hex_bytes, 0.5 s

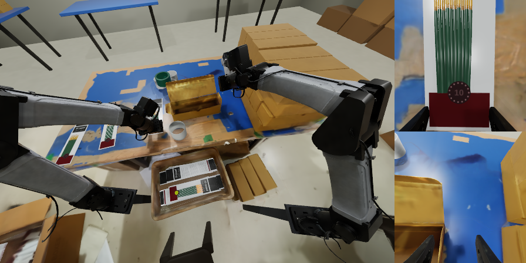R 129 366 522, -14 62 78, 97 -8 24, 51. L -259 513 333, -7 92 38, 99 1 17, 74. Camera 528, -4 85 52, 100 4 0

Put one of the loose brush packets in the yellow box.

80080080080080080075D95A7594A17F88F68A2574
